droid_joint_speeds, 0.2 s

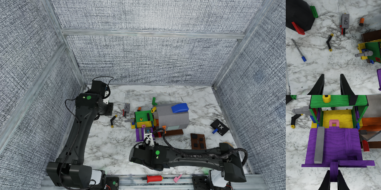R joints 80 102 78 -48 41 67, 179 56 142, 69 11 -71, 11 -99 -4, 12. L joints -5 83 91 -74 0 0, 316 272 255, 40 -4 -91, -10 -99 0, 27. Camera -92 98 900, 63 -3 -78, -1 -100 3

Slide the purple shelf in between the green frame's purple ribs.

[-0.08, 0.03, 0.04, 0.05, -0.04, -0.07, 1.00, 0.00, 0.00, 0.00, 0.00, 0.00, 0.00, 0.70]
